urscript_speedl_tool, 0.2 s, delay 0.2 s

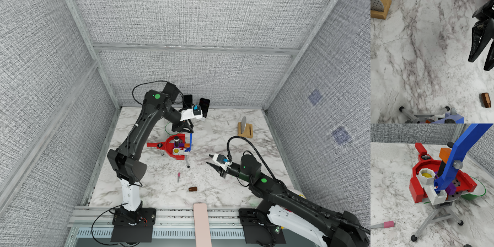R 136 682 313, -82 27 50, 43 -27 86, 30. L 40 568 415, 70 71 -4, -4 -2 -100, 25. Camera 882, 2 79 62, 100 -2 0

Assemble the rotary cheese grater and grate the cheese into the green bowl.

speedl(in_tool([-0.017, -0.012, 0.052, -0.05, -0.01, 0.02]), a=5) # right
rq_move(177) # right
speedl(in_tool([0.002, -0.001, -0.001, 0.01, -0.01, 0.01]), a=5) # left
rq_move(255) # left
